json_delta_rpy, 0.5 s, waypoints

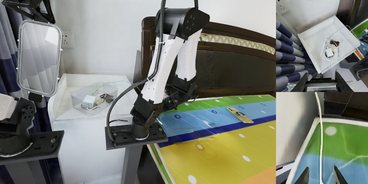R 188 -346 68, 61 20 -77, 31 -95 -1, 39. L 150 109 429, 62 -36 -70, -50 -87 0, 45. Camera -320 -37 440, 84 -30 -45, -27 -95 14

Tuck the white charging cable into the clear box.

{"right": {"position": {"x": 0.2, "y": 3.3, "z": -15.5}, "rotation": {"roll": 1.4, "pitch": -2.9, "yaw": -0.1}}, "left": {"position": {"x": -0.1, "y": 0.0, "z": -0.2}, "rotation": {"roll": 0.0, "pitch": 0.1, "yaw": 0.0}, "grip": 0.30}}
